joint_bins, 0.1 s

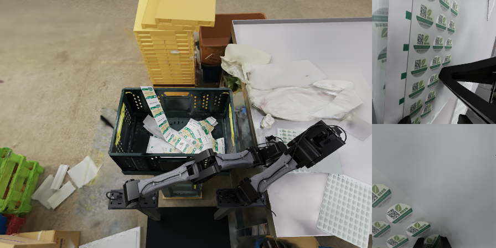R joints -60 120 75 -44 0 -11, 191 -543 20, 1 1 -100, -75 -66 -1, 16. L joints -75 169 144 -7 7 -86, 172 -481 35, 10 -84 -54, 6 -53 84, 45. Camera -158 1 1008, 48 0 -88, -1 -100 -1

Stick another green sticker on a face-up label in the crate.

128 128 128 128 128 128 36 128 128 128 128 128 128 125
